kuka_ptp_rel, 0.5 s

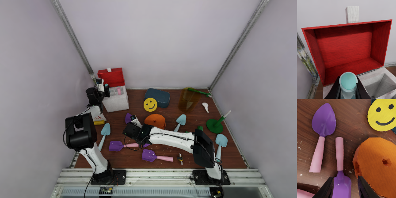R joints 69 122 102 -48 34 33, 261 119 108, 62 7 -79, 40 -88 24, 37. L joints 16 111 71 33 22 5, 565 397 222, 99 -11 -11, -12 -99 -3, 25. Camera -49 63 800, 64 1 -77, 0 -100 -1

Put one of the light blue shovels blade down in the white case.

R: GRIP(37.6)
L: PTP_REL {A1 -0.09, A2 0.04, A3 -0.06, A4 0.09, A5 -0.04, A6 -0.18}
L: GRIP(0.0)
